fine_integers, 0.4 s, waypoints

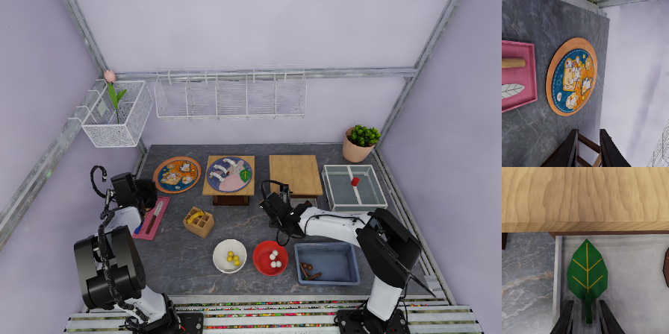R 344 -62 65, 61 -4 -79, -5 -100 1, 24. L 433 415 141, 84 0 -55, 55 1 84, 22. Camera -113 52 887, 64 0 -77, -2 -100 -1
34368,-6171,6471,29431,-690,10140,2377,43294,41503,14106,16115,16281,8673,2199

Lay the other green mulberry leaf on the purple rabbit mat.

34117,-6426,6096,29456,-740,9884,2410,43288,41489,14114,16115,16272,8681,2238
